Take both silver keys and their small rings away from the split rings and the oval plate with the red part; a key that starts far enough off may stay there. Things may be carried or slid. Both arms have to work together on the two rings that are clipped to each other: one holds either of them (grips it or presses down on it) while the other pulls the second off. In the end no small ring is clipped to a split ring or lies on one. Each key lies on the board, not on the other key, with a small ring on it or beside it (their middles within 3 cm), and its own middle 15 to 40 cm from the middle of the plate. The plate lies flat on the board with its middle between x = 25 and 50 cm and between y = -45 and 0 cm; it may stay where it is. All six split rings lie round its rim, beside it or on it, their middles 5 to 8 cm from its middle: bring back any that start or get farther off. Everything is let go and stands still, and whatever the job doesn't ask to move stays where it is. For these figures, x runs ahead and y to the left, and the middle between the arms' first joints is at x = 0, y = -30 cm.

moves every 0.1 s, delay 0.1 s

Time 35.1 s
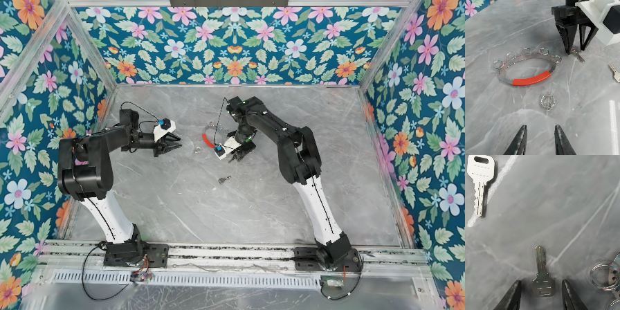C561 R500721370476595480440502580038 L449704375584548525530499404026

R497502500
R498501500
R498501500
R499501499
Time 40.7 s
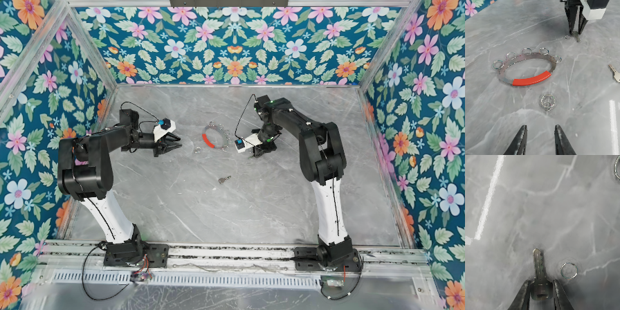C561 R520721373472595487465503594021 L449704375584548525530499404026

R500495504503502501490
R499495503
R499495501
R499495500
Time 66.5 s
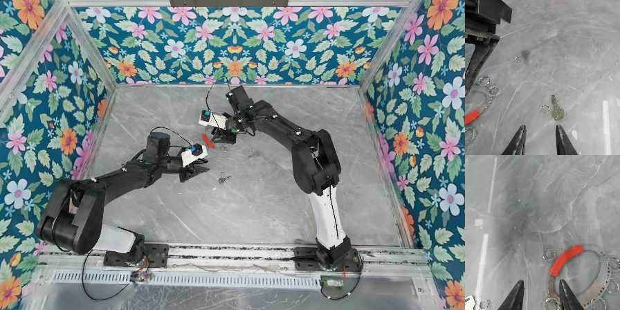C561 R481694377429571507508498600033 L475698347582551525527503404028

R507512497497502499500 L491500487494501502500
R502518498496501498500 L495502492496501501500
R502518497496500498500 L496500495
R501517498497500498500 L497498497
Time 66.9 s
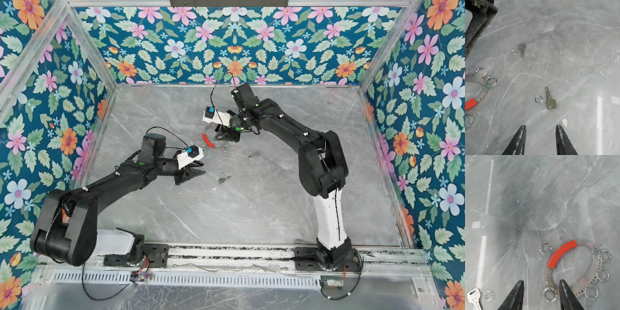C561 R482693377429570508509498600033 L474698345581554523527500404028

R501517498497500498500 L497497498
R501517498497500498500 L498497498
R501515498497500498500 L500496499
R500513500 L501496500
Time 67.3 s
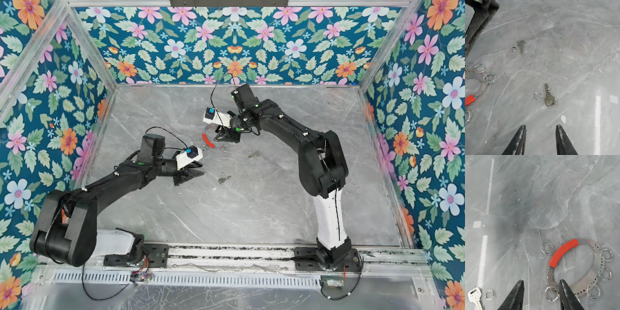C561 R482694376430571507509499600033 L473699344581555522527499404028

R500511500 L501497500
R500510500 L501497501
R500505500 L500497502
L500498502
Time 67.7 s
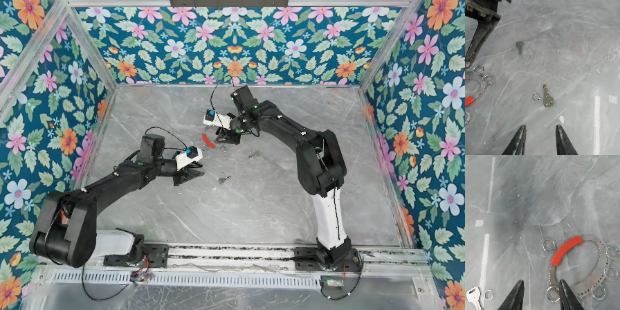C561 R483697376431572506509501600033 L473698344581554521526498404028

L500498502
L501498502
L501498502
L500498502
L500499501
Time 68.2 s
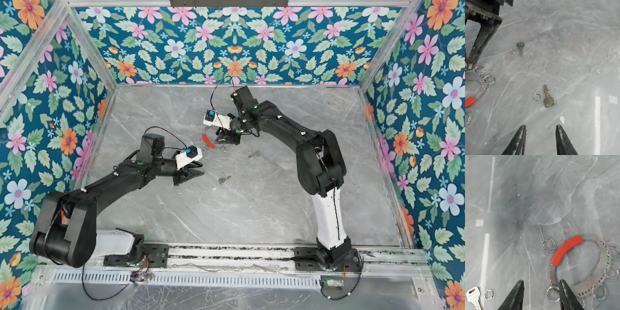C561 R483697376431572506509501600033 L473698344581554521526499404028

hold
hold
hold
hold
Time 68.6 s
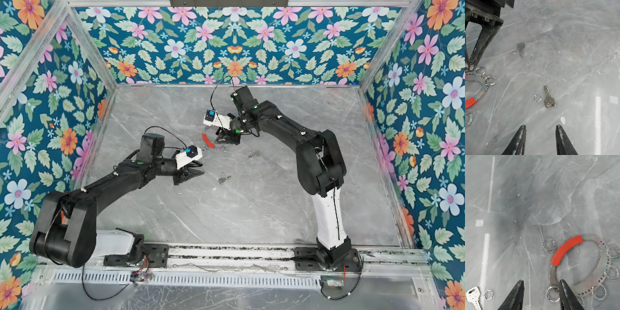C561 R483697376431572506509501600033 L473697344581554522526499404028

hold
hold
hold
hold
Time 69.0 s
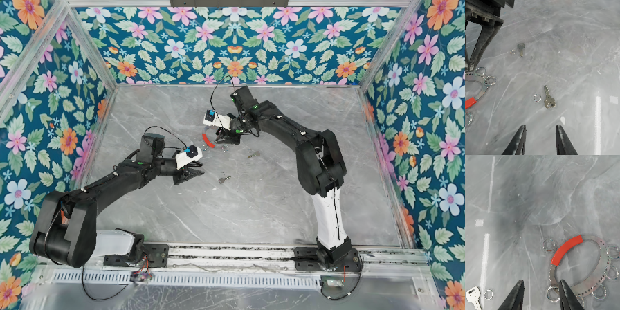C561 R483697376431572506509501600033 L473697344581554522526499404028

hold
hold
hold
hold
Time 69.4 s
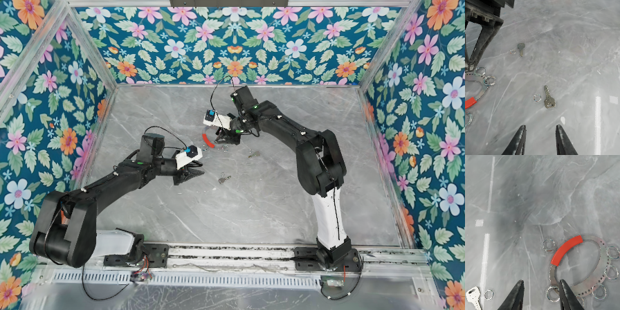C561 R483697376431572506509501600033 L473697344581554522526499404028

done
